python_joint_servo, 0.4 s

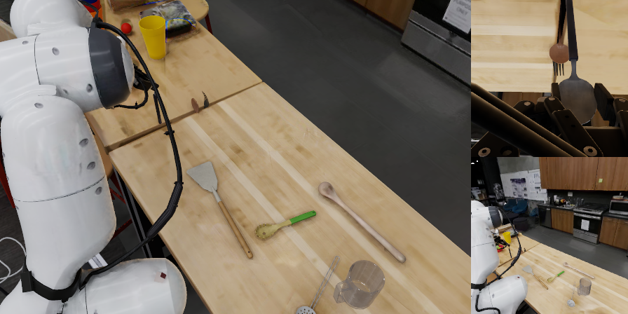R joints 60 30 -3 -100 -56 131 107, 474 542 174, 65 -13 -75, 19 98 0, 43. Camera -12 -292 919, 46 47 -75, 71 -71 0
arm.servo_j([1.055, 0.527, -0.045, -1.746, -0.985, 2.292, 1.873])
arm.gripper.move(0.043)

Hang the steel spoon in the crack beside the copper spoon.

arm.servo_j([1.055, 0.554, -0.049, -1.743, -0.997, 2.310, 1.894])
arm.gripper.move(0.003)
